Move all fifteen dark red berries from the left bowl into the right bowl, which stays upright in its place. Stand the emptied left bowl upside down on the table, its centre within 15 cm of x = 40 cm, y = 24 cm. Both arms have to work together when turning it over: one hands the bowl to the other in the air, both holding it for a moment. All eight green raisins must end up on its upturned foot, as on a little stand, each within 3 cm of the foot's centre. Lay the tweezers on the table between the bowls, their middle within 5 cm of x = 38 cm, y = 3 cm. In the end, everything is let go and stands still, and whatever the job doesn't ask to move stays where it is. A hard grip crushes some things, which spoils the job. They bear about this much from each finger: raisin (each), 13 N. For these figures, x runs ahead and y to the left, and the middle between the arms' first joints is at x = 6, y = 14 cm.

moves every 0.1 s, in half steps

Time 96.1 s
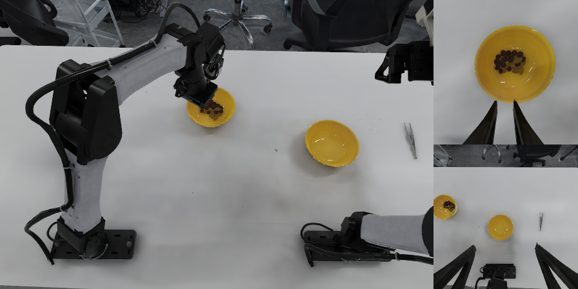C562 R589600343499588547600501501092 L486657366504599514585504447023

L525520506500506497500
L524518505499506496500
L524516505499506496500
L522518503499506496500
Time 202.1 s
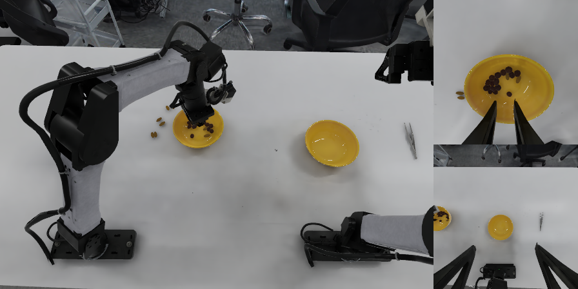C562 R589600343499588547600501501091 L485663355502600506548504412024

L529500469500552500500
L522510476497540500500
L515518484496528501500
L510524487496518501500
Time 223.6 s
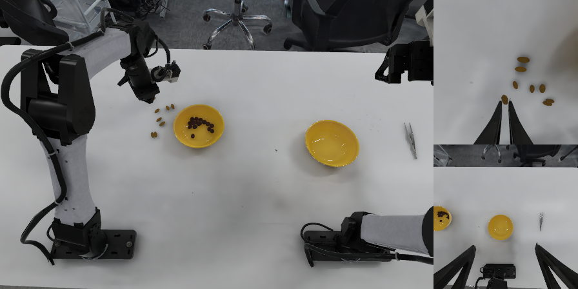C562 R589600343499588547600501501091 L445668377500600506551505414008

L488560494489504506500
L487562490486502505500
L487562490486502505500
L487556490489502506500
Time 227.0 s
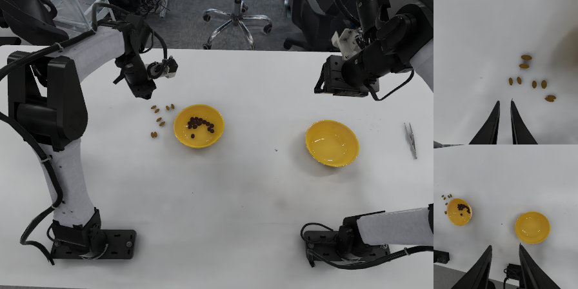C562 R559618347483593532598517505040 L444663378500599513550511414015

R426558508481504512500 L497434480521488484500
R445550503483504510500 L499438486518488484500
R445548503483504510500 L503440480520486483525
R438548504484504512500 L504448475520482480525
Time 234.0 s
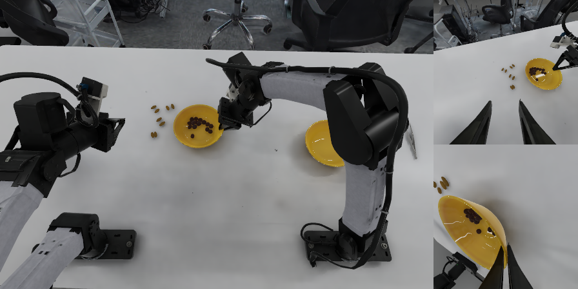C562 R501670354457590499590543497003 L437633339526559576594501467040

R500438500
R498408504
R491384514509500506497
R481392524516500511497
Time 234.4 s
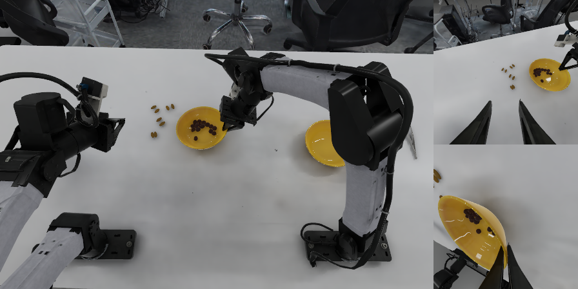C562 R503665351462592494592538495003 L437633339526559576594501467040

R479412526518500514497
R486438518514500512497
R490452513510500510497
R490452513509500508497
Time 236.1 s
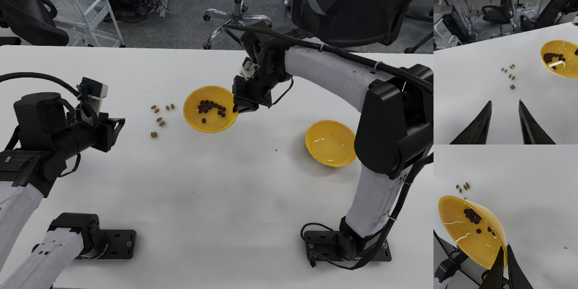C562 R512650356460591501591540502003 L437633339526559576594501467040

R599510496506482481497
R576512498505486484497
R575512497505484484497
R582514494504482482497
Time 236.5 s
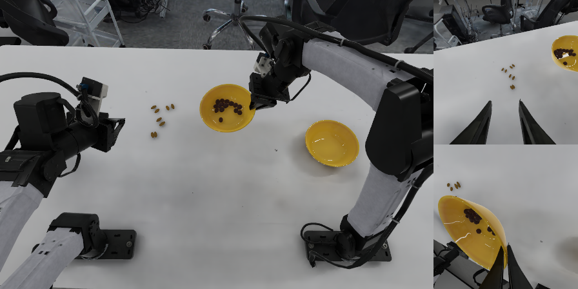C562 R523648357465593503593535508003 L437633339526559576594501467040

R598512494506482481497
R576512495505484484497
R577512493504482482497
R583514491502482483497
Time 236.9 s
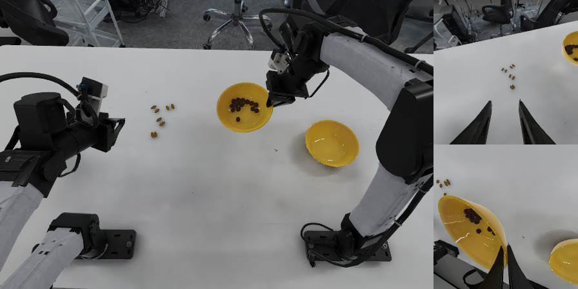C562 R533647358469595504594530513003 L437633339526559576594501467040

R598510494503482480497
R574512492502484483497
R573512491502482483497
R578510491502480483497
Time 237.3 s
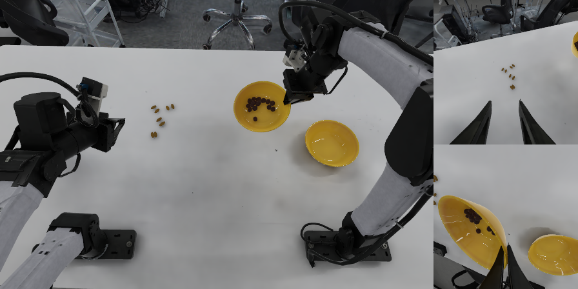C562 R544645359474596506595524519003 L437633339526559576594501467040

R597508493503482480497
R574510492502484483497
R572508493502482483497
R578508491501482484497
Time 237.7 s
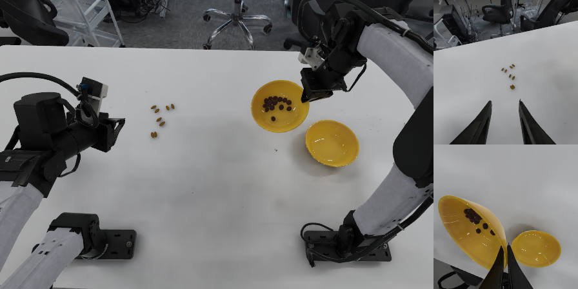C562 R556643360480598508595518524003 L437633339526559576594501467040

R595504494501482482497
R571504495504484485497
R569500499504482485497
R574496499504480485497
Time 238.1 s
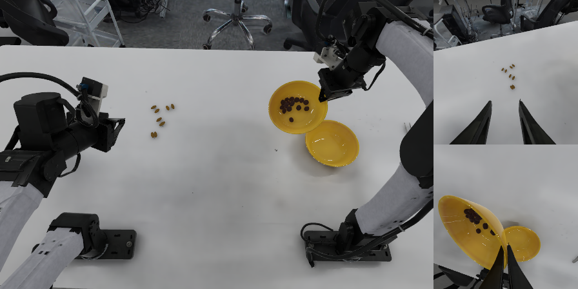C562 R569643360485598509595511530003 L437633339526559576594501467040

R593496501504480482497
R570496503505482484497
R570496503505482484497
R577492503505482484497
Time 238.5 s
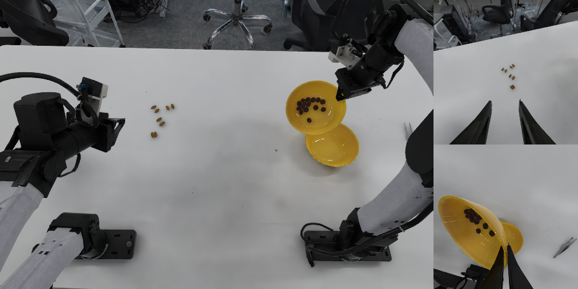C562 R581641361490599512593505535003 L437633339526559576594501467040

R594488505505482484497
R568492501504484485497
R567496500502482486497
R573498501501480484497
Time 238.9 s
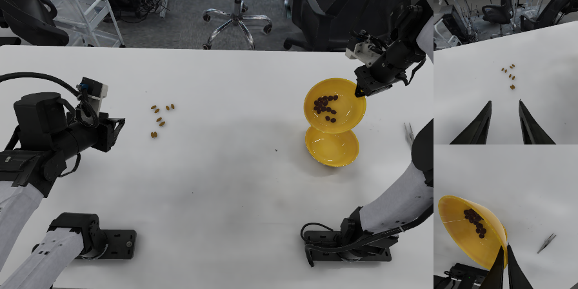C562 R592638362495599516592498540003 L437633339526559576594501467040

R592494504502482483497
R568502501499484486497
R552510493503484480497
R543516488506484475497
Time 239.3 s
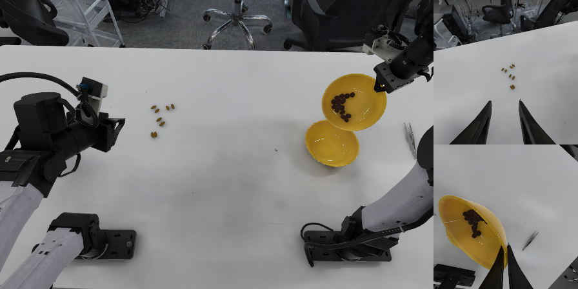C562 R602635364502597523589488545003 L437633339526559576594501467040

R527520470512488469497
R507522450514492465497
R487524445514496465497
R479528448511498467497
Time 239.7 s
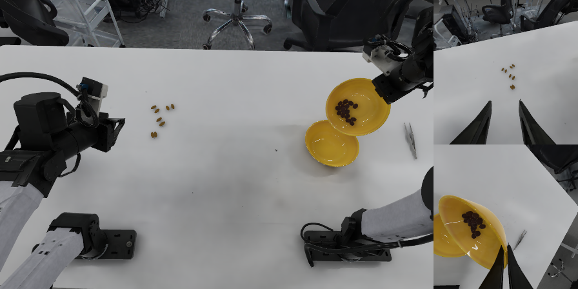C562 R603634361515592537584468544003 L437633339526559576594501467040

R481532454506500471497
R495534464498504481497
R500534470498508484497
R499532476501508484497
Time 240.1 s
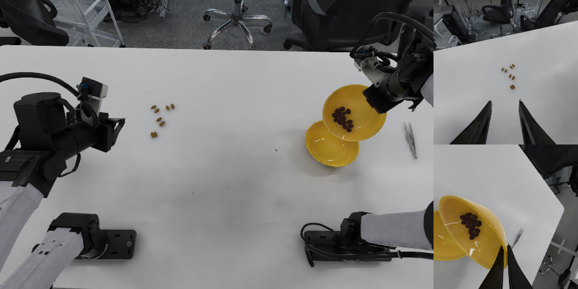C562 R599635357525586545579455543003 L437633339526559576594501467040

R494532472499506486497
R497530472499506486497
R498530474501506484497
R496532475501506484497
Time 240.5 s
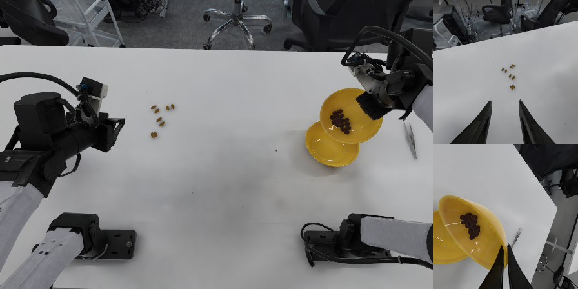C562 R597635355529582549576449540003 L437633339526559576594501467040

R499530476498506487497
R506530481496508491497
R509530486494508492497
R508530487494506495497
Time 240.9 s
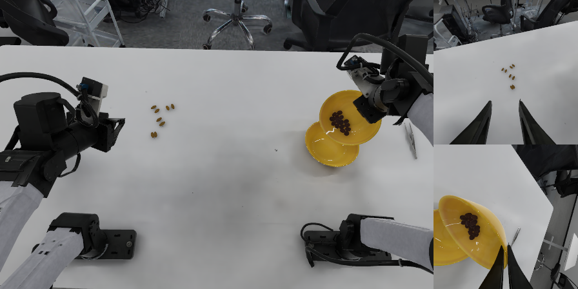C562 R596635353532580551574445538003 L437633339526559576594501467040

R508530487492504496497
R508530487492504496497
R506522491493504498497
R504514495
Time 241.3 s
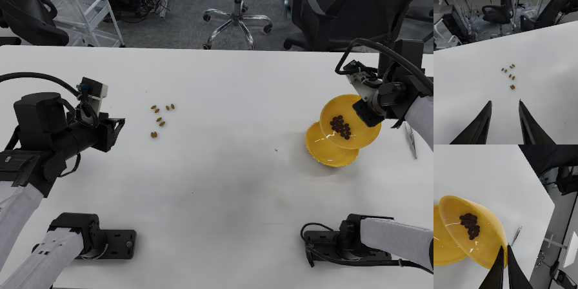C562 R597637352534580549574445538003 L437633339526559576594501467040

R502510499
R499510498
R500508500
R500506500
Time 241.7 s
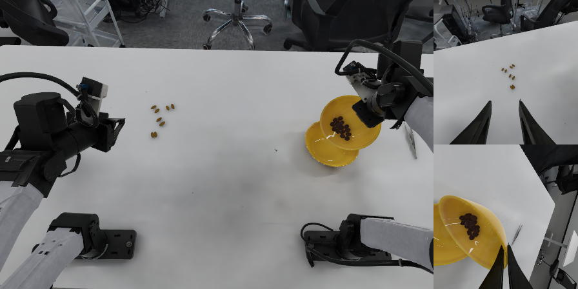C562 R597638351535581548574445538003 L437633339526559576594501467040

R500506500
hold
hold
hold
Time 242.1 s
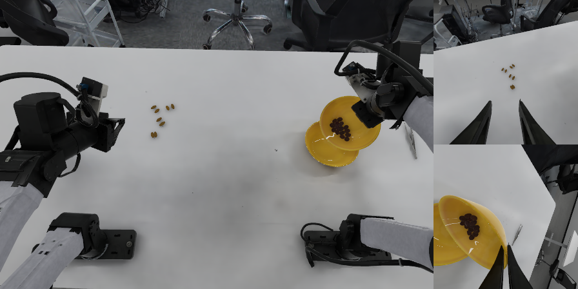C562 R597638351535581547574445538003 L437633339526559576594501467040

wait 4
R491500494507498490497
R484498489514498482497
R482492479519500476497
R488478477527504472497
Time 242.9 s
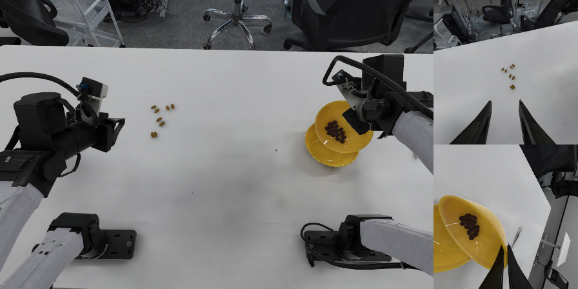C562 R593641350539575554568438538003 L437633339526559576594501467040

R492474476529506471497
R495478474527508470497
R498476474527510470497
R498476474529510469497
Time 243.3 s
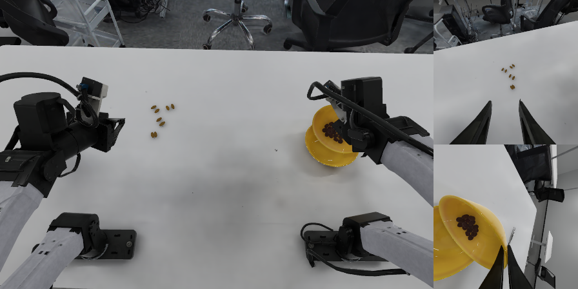C562 R590640348546563563559426531003 L437633339526559576594501467040

R501474474529510469497
R501472474529512469497
R501472472529512469497
R499474471530512470497
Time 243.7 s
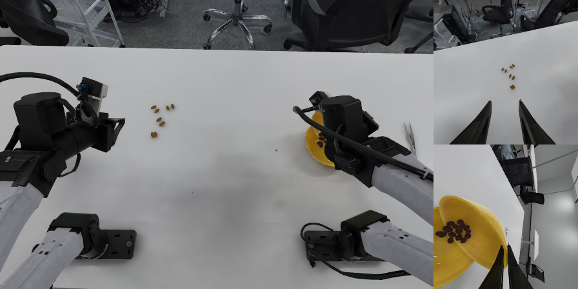C562 R586639345554544572546413518003 L437633339526559576594501467040

R501474472529512471497
R504476472525512474497
R505476474522512476497
R510478480514510482497
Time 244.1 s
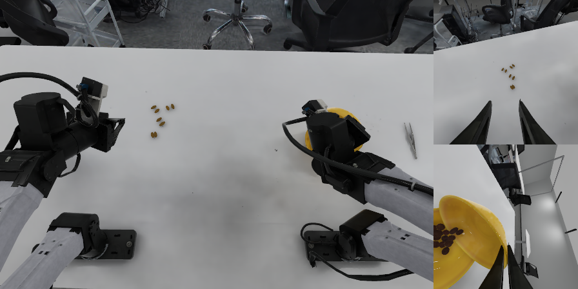C562 R583638342559529576537407507003 L437633339526559576594501467040

R508480481511510482497
R504482482514508482497
R498484481514506479497
R500488480509506478497
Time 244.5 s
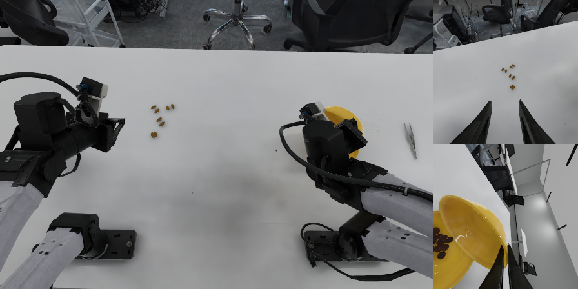C562 R582636341560519577533406497003 L437633339526559576594501467040

R505490484503508480497
R509492488499508486497
R508492491500506490497
R507492492500504493497
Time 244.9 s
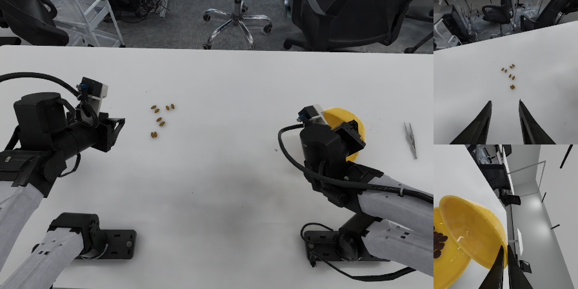C562 R582636340563515576528404496003 L437633339526559576594501467040

R505492494500504493497
R504492495
R505494496
R503496498
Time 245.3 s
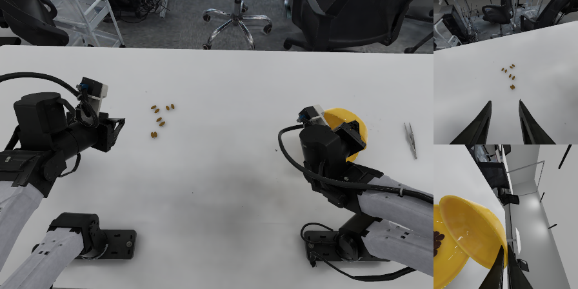C562 R583635339564514576525403496003 L437633339526559576594501467040

hold
hold
hold
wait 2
R497470502498498507497 L521496512508506501500
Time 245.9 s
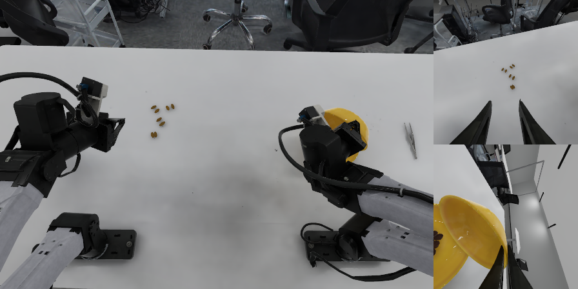C562 R583635339564514575525403496003 L437633339526559576594501467040

R492440503496498511497 L540490523518514501500
R482414513507496522497 L548494524518518501500
R454412532521490539497 L560512523516522501500
R436434538521484542497 L570526527515526504500
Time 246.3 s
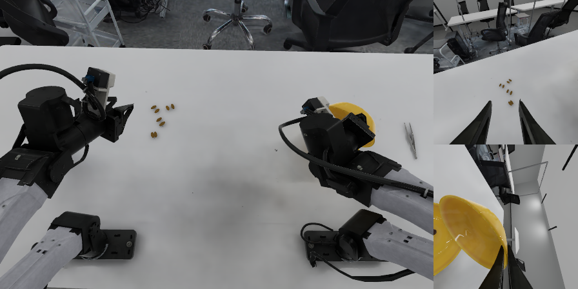C562 R581626339563518576527404501003 L445625346534543584591508459040

R445460533515486534497 L552532516508520504500
R437478537514484532497 L547534513508518507500
R425488541515482534497 L553528518512520506500
R425488541514480532497 L554524515512520506500
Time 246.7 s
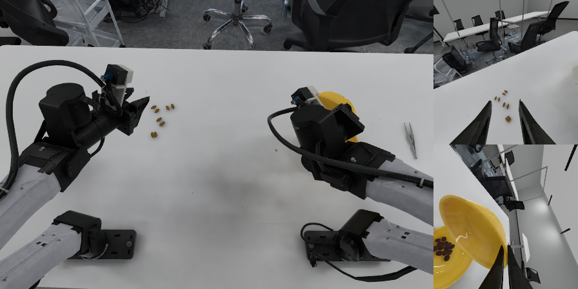C562 R572624344554521582539408498003 L454625351542534584586513451040

R422486543515480534497 L554530515512522509500
R416486545516478535497 L559526516514524509500
R419486543514478532497 L555528514512522509500
R419488543514478532497 L558530511512524509500
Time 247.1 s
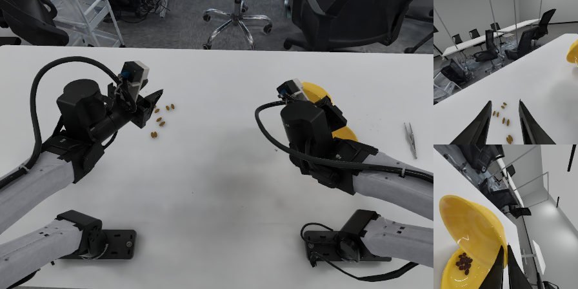C562 R562624349543520588552415495003 L462623357549525584582521446040

R412486546515476534497 L564524515516528508500
R419488543511478529497 L560526510513526508500
R415488543511476529497 L563524511514528509500
R409486545514474532497 L570510513520530507500
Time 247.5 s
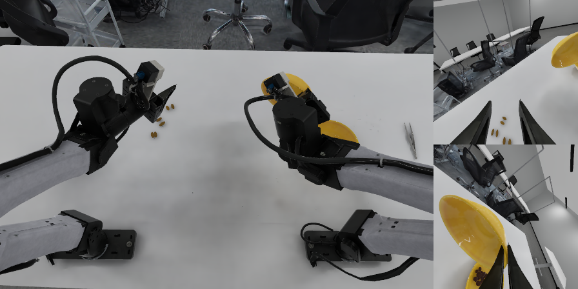C562 R552624354533519592562422494003 L468624361556518581576528441040

R414486542511474529497 L564508512518528507500
R412488543511474529497 L568500514520528507500
R412486543514474529497 L568492517522528506500
R411486541513474528497 L568494517522528506500
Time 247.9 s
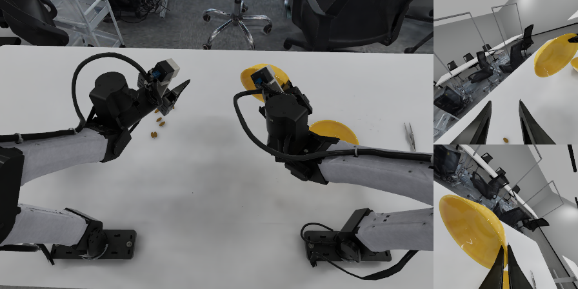C562 R540623360520514597574432494003 L478623366565509575568538437040

R434490529507480520497 L548502504514522505500
R442488526506482518497 L544504502508518504500
R445482526507482520497 L544502505507514502500
R443482527507482520497 L546502511507512502500
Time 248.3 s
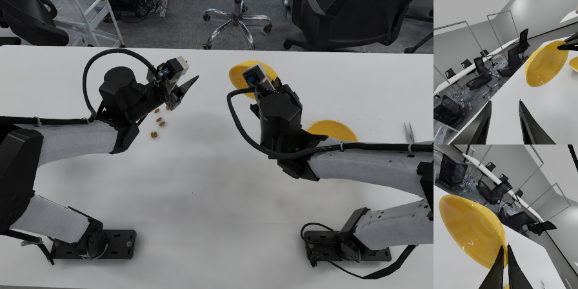C562 R534624363514512598577437497003 L483623369570506572563542435040

R446484525506484518497 L539506509504510502500
R450486523506486518497 L534506505504510502500
R453484520506486515497 L530504503504508502500
R457484519506486515497 L530504503504508502500
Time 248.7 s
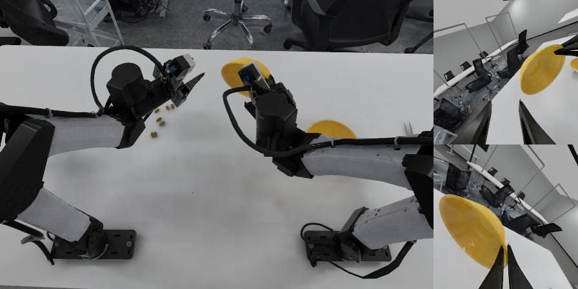C562 R530624365510510599580440498003 L487623371571505570562543434040

R457484519506486515497 L531504502504508502500
R457484519505488514497 L530504503503508500500
R460486517504488512497 L526506501501506502500
R466484515504490512497 L520506497501506502500
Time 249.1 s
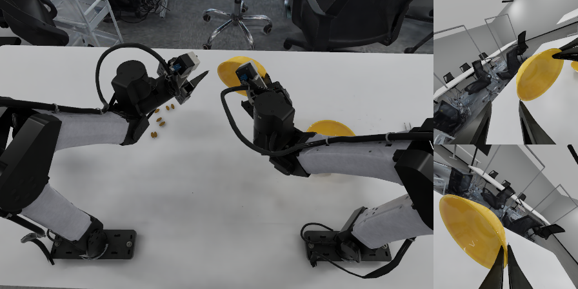C562 R528624366508509599581442499003 L489623373572504570561544434040

R471484511504490512497 L516508495
R471484511503492510497 L514510495
R474484512503492510497 L515510494
R474484512503492510497 L514508492
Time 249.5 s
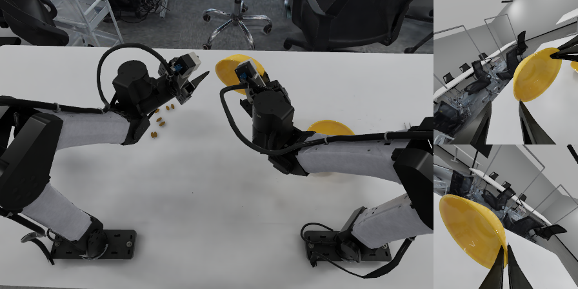C562 R527623367506508599583444500003 L490623372572504569561544434040

R479490508500494507497 L512506493
R486496505501496504497 L506504495
R494500502 L505502496
hold
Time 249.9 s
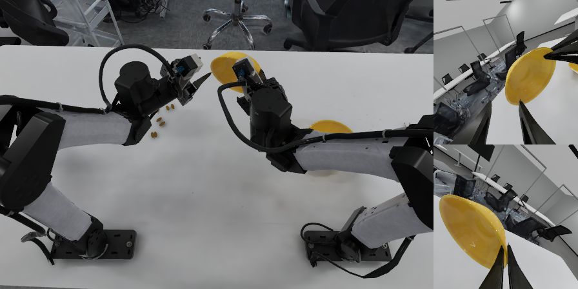C562 R525622368504508600584446501003 L490624372573505568560544433040

hold
hold
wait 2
L512500513
L522500523
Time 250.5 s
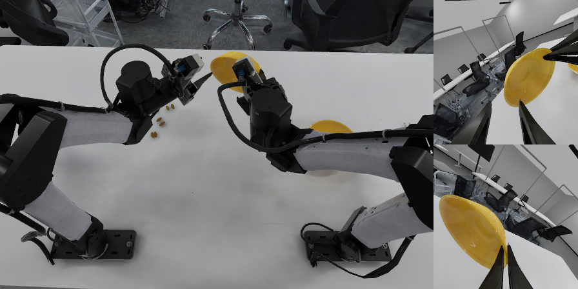C562 R525622368503508600584446501003 L492624373574504567559545433040

L526500528
L514502519
L510502517
L510504517
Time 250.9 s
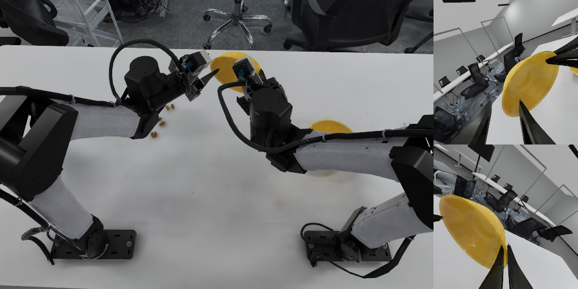C562 R525622368503508600584446501003 L496623375575504566558545432040

L510504520
L509504518496496501500
L506504518496494501500
L506504518496494501500
